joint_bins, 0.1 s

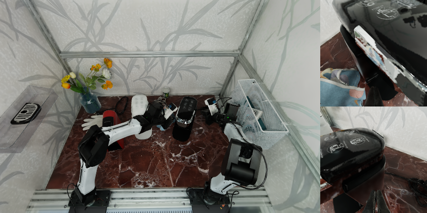R joints -19 90 57 -6 -48 -30, 421 -320 192, 73 53 -44, 57 -82 -4, 0. L joints -44 118 89 -3 11 7, 392 -136 170, 44 -73 -52, -86 -52 0, 0. Camera -120 -58 903, 64 0 -77, -1 -100 -1

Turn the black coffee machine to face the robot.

129 131 127 132 128 129 0 128 128 128 128 128 128 0
